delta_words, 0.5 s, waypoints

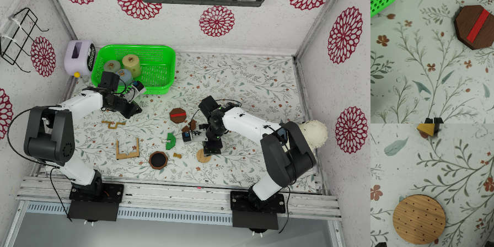R 79 852 359, -26 96 -8, -13 4 99, 79. L -195 831 513, 54 81 24, 66 -22 -72, 4. Camera 912, 0 88 48, 100 0 0

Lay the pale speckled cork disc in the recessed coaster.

R right 13 up 11 near 19 tipaway 3 cw 2 tipright 1 open 1 L left 44 up 21 away 4 tipnear 6 ccw 12 tipleft 6 close 1
